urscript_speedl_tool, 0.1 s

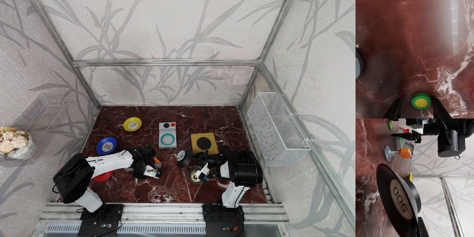R 71 802 367, -97 7 25, -7 -100 4, 3. L -204 888 300, 0 100 2, -25 2 -97, 38. Camera 905, -1 78 63, 100 1 0

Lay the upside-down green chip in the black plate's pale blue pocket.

speedl(in_tool([0.000, 0.000, 0.000, 0.00, 0.00, 0.00]), a=5) # right
rq_move(255) # right
speedl(in_tool([0.000, 0.000, 0.000, 0.00, 0.00, 0.00]), a=5) # left
rq_move(151) # left
